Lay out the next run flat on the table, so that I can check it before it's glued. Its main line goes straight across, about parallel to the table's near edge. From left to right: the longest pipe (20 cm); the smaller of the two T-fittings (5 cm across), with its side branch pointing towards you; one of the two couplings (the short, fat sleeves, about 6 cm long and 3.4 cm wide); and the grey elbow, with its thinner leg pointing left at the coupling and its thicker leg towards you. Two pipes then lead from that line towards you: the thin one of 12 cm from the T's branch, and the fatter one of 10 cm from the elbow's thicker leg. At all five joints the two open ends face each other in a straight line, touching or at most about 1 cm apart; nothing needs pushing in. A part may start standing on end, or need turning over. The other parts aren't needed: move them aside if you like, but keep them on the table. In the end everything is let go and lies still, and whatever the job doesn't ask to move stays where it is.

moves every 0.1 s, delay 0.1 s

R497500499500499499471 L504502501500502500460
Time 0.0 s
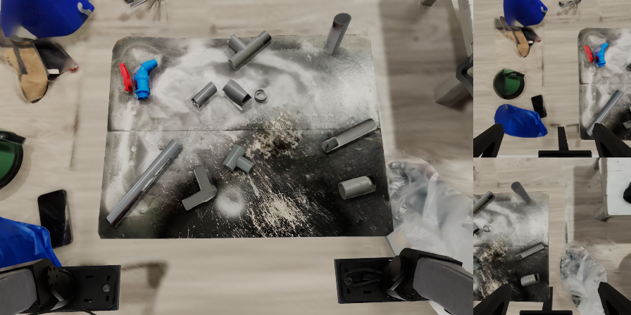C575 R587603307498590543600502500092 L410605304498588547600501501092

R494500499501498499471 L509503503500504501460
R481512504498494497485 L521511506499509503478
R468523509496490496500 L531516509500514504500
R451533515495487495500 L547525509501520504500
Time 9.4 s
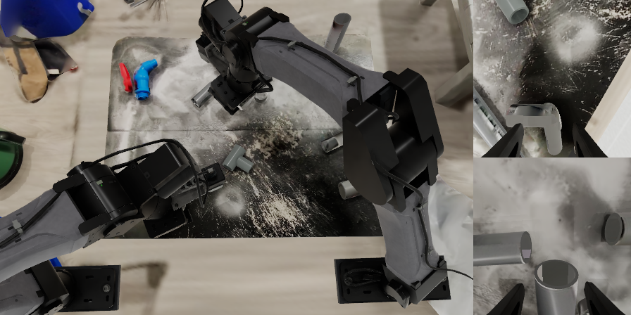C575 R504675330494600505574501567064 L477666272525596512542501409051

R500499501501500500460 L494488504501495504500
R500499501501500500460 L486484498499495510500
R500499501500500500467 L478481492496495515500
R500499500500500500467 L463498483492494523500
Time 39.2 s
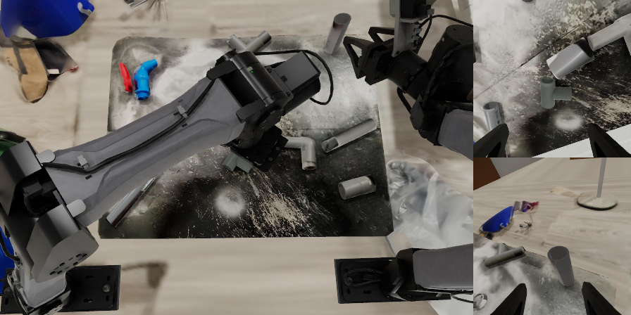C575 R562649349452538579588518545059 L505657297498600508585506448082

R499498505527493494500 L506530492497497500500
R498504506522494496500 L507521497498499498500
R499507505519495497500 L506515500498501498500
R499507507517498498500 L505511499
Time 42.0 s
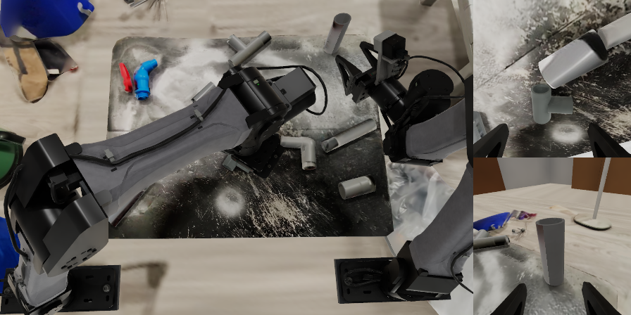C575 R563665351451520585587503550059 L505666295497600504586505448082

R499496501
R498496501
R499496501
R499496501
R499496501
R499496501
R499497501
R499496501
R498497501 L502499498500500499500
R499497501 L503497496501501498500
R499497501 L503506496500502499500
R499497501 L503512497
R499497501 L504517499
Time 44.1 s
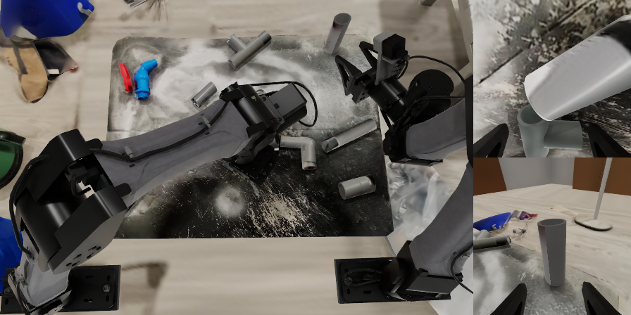C575 R562664351450520584586503551059 L504677295498600504585504447082

R500498502 L502500501
R500498501
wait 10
R500498502 L502499501500499500460
R500497503 L503498501501499499460
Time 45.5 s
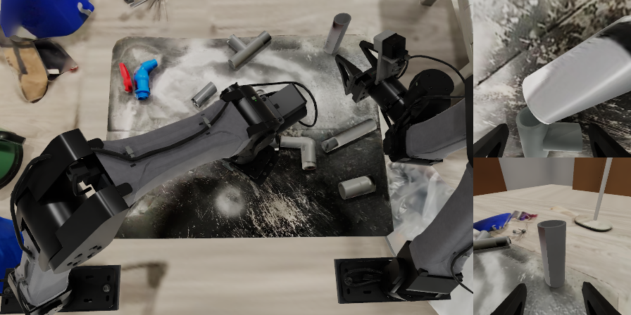C575 R562664351450520584586502551059 L504677295498600504585504447073

R498498510 L503498501501500499460
R495499517 L503497501501500499460
R490503522 L502498501501499500460
R485512524496501500500 L501499501500499500460
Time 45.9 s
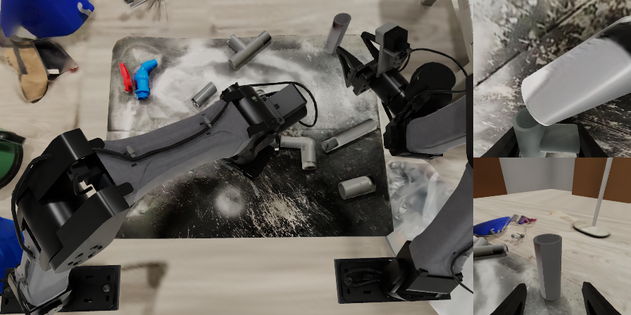C575 R562660355449515585586499552059 L504677295498600504585504447053

R486522521492502500500 L503485502502499498490
R490526518491503500500 L505470504503499496490
R497524513491504500500 L504460503503502496490
R501523508491504500500 L500453501502504497490
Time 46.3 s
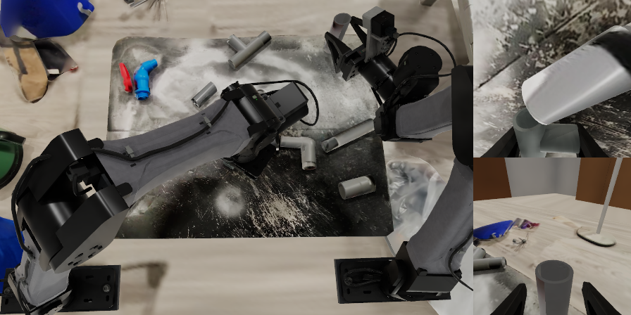C575 R556659362447513584584498554059 L506676296499600505585503447053

R502521504491504500500 L492448499502519500490
R502520502492503500500 L487442499502534501490
R501521498493503500500 L485445502503550501490
R501522494493503500500 L482452505504561502490
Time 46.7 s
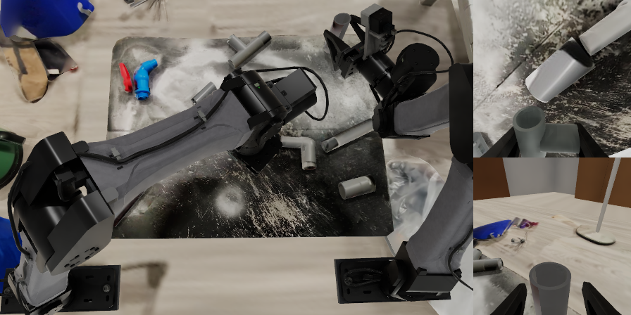C575 R556660363447514584585499553059 L508667297502600506572503431053

R501521494493503500500 L480473507504562503490
R501520494493503500500 L481489507504561503490
R501520495494503500500 L485510505502546503490
R502519495494503500500 L488526503500532503490
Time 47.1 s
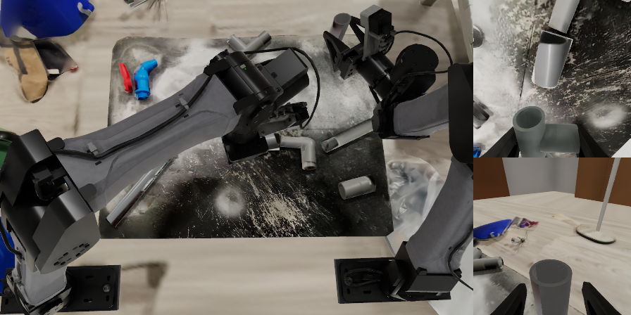C575 R556661363448514584585499553059 L504663300503600505525505403053

R502519495494503500500 L495528503500519500490
R501518495494503500500 L500528504501510499490
R502518495494503500500 L505526501501504498490
R502518495494502499500 L509523498
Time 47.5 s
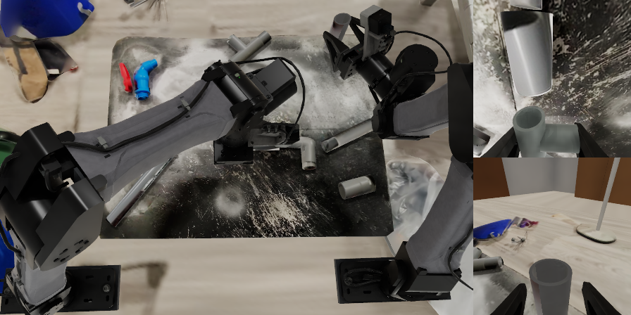C575 R556661363448515584585500553059 L501671300502600504504504400053

R502518495494502499500 L511510498
R502518495494502499500 L511498499
R502518495494503499500 L509495498
R502518495494503499500 L508493498
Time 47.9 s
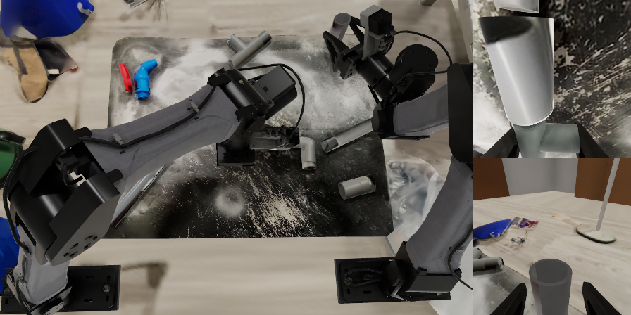C575 R556661363448515584585500553059 L503676301502600505504505400053

R502518495494503499500 L501499499
R502518495494503499500 L496504500499500500490
R502518495494503499500 L496504500
R502518495494502499500 L497504499
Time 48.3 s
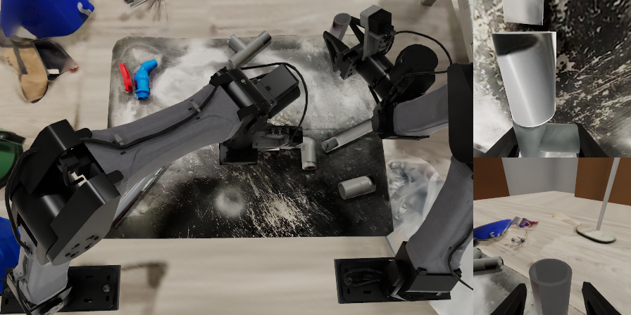C575 R556661363448515584585500553059 L504675301503600505503505400053

R501518495494502499500 L497504497
R501518495494502499500 L497504497
R502518495494503499500 L497504497
R502518495494503499500 L496504497
R502518495494503499500 L496504497
R502518495494503499500 L496504497
R501518495494502499500 L496504497
R501516496495502499500 L496504497
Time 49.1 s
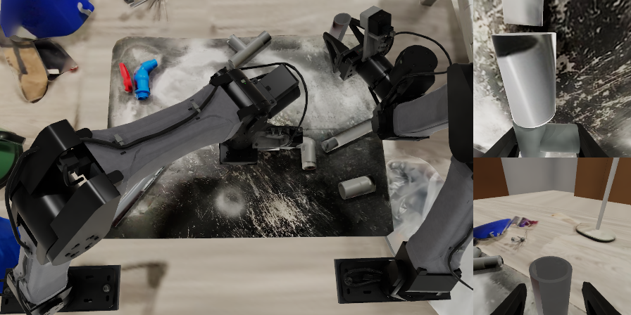C575 R556662363448515584585500552059 L504675301503600506502505400053

R501515497496502500500 L497503497
R501514497496502500500 L498501499
R501514497496501499500
R500512497496501499500
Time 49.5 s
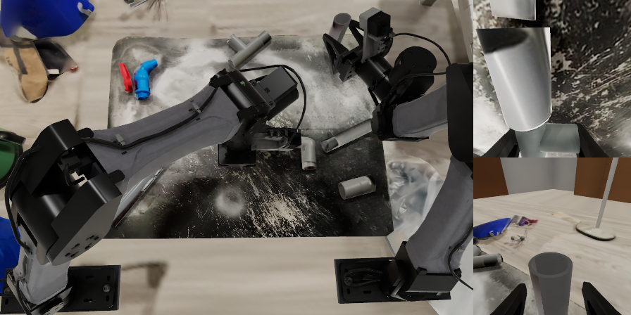C575 R556662362448516584585501552059 L503676301503600504502504400053

R501512497496501500500
R501511497496502499500
R501512497496502499500
R501512497496502499500
R501511497496501500500
R500512497496501500500
R500511497496501500500
R501511497496502499500
R501512497496502499500
R501512497496502499500
R501512497496501500500
R501511497496501500500
R501511497496501499500
R501512497496502499500
R501512497496502499500
R501511497496502499500
R501512497496501500500
R501512497496501500500
R501512497496501500500
R501511497496502499500
R501512497496502499500
R501511497496501499500
R501510497497501500500
R500510497497501500500
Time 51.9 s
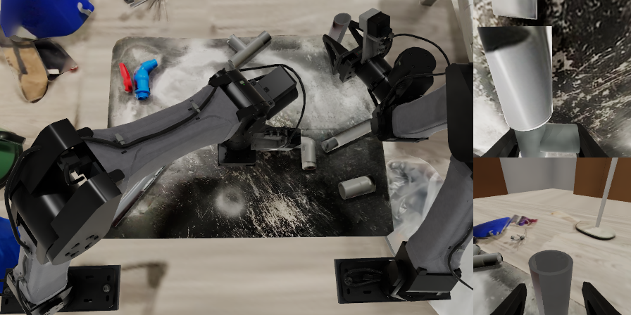C575 R556663362449516584586501552059 L503676301503600504503504400053

R501510498497501500500
R500509498497501500500
R500509498497501500500
R501508498497501500500
R500508498
R500508498
R500508498497501500500
R501508498497501500500
R500508498
R500508498
R500508498
R500508498
R500504503499501500500
R500498508500501500500
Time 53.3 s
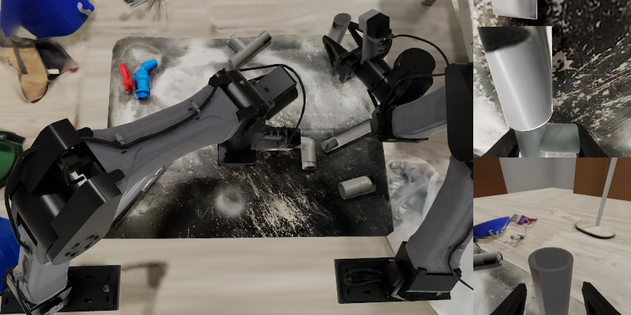C575 R556664362449517584586501551059 L503676301503600504503504400053

R500497509
R499495509
R500496508
R500498507
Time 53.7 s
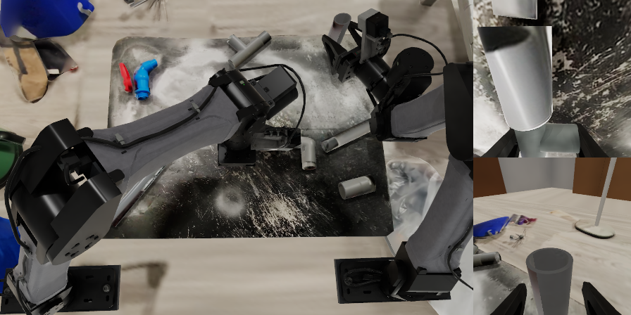C575 R556664363450517585586501551059 L503676301503600504503504400053

R500502502499500500500
R500506498498500500500
R500505498
R500505498
R500504499
R500504499
R500504499
R500504499
R500503499
R500503499
R500503499
R500503499
R500502499
R500502500
hold
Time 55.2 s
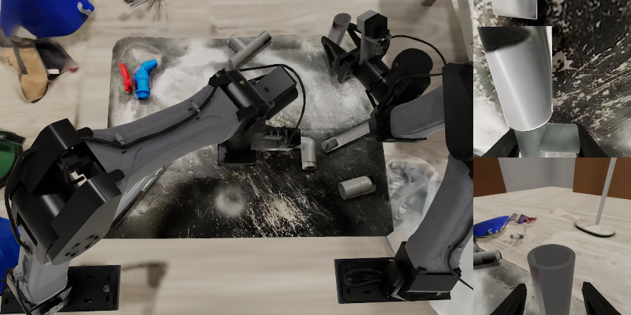C575 R556665362450518584586501551059 L503676301503600504503504400053

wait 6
R500501501499500500460
R500500501500500500460
R500499502500500500460
R500498502500500500470
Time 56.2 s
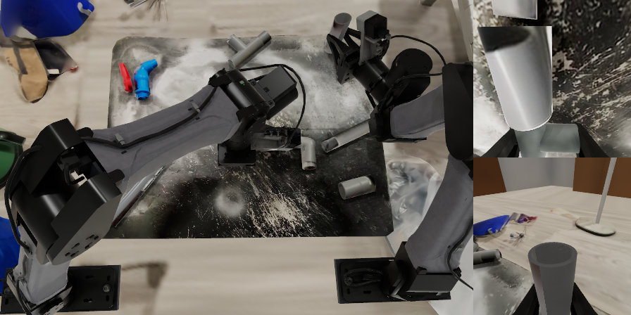C575 R556665362450519584586502551031 L503676301503600504503504400053

R500499501500500500470 L502485501502500499490
R500500500500500500470 L504470503503500497490
R500492500 L503455502503500497490
R500485501 L501440501503500497490
R499477492496500500490 L494424496502495498490
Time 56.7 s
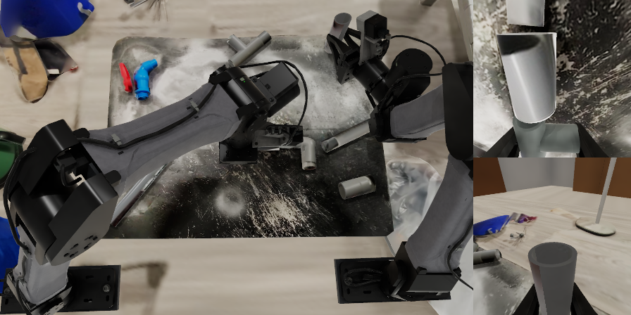C575 R556665362450519584586502551031 L505672302505600506503506400053

R497468484491500500490 L485418490500490499490
R493463462481501498490 L461426479496477502490
R489461445472501496490 L440438469492465504490
R486470430463503494490 L423456465491454503514
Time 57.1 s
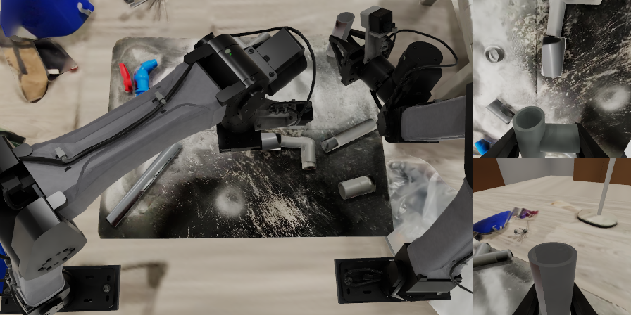C575 R555657356451529582587508549031 L503650302509599510514508401053

R486483423456505493490 L418472465492447500500
R488510411447509490490 L416490464492446500500
R491524404442511489490 L420500466493446499490
R495524397441514486490 L434514472495458499489
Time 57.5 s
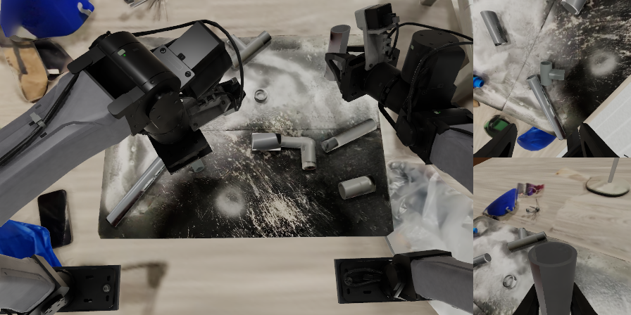C575 R547646335455558568588518543031 L477642292505600507559503419063

R498518393443516484490 L447523478497469499493
R501518393444519480490 L471532489499484499500
R504519393444521477490 L489538499501494498500
R504520396448519477490 L501543506501499498500
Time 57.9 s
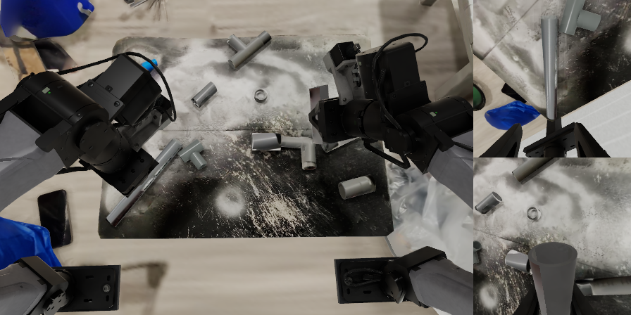C575 R540651306470591529594523524031 L458650283500600502580501440054

R504522401450518477490 L506546508500500499500
R507530421462514481490 L507536509
R509536442473511485490 L507528509
R510538465485509491490 L506514508
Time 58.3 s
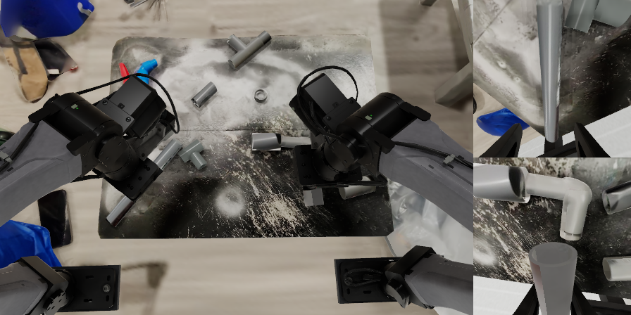C575 R537661281492599489599509506031 L457663283500600500581500441054

R508538477491506495490 L505507506
R503527497497503499490 L503505503
R500518509501501502490 L501505501
R496505517503500503490 L500505499
